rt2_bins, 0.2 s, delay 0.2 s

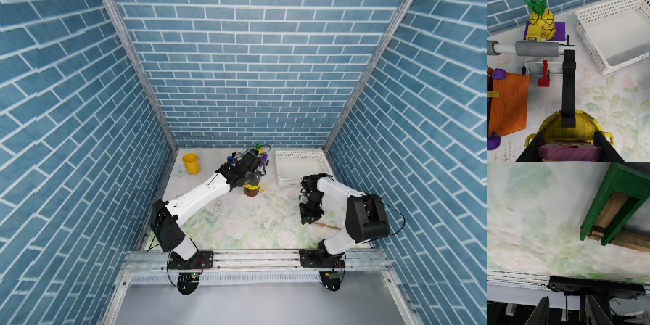R 150 -252 72, -43 11 -90, -3 -99 -11, 37. L 316 22 248, 61 -31 -73, -42 -91 4, 48. Camera -138 74 864, 65 -1 -76, -1 -100 1

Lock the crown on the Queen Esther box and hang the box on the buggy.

0 130 126 127 127 125 156 151 129 127 127 128 128 128 143
